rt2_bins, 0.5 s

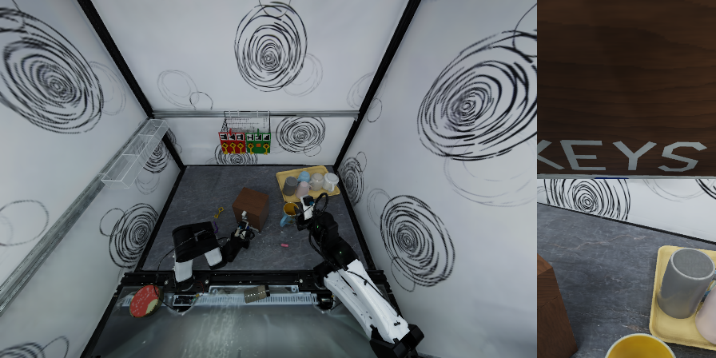R 241 -198 261, 88 36 -31, 38 -93 0, 30. L 244 49 17, 84 -37 -40, -40 -92 2, 36. Camera -121 -57 892, 64 -1 -77, -1 -100 1

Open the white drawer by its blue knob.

0 128 128 128 128 128 128 175 128 128 128 127 127 127 158
